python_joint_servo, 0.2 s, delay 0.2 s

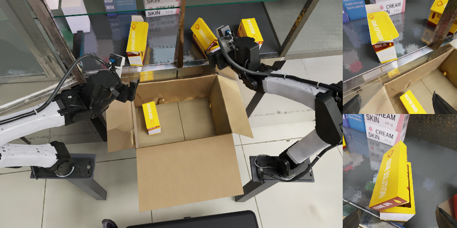R joints 35 90 55 13 10 -6, 407 -151 214, 85 39 -36, 47 -87 17, 90. L joints -55 61 43 -14 -29 -18, 254 175 225, 82 -34 -46, -37 -93 3, 85. Camera -257 23 976, 45 -1 -89, 1 -100 1
right.servo_j([0.606, 1.562, 0.956, 0.223, 0.170, -0.113])
right.gripper.move(0.090)
left.servo_j([-0.966, 1.056, 0.749, -0.251, -0.499, -0.318])
left.gripper.move(0.085)

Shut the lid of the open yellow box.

right.servo_j([0.498, 1.559, 0.997, 0.173, -0.087, 0.297])
left.gripper.move(0.086)
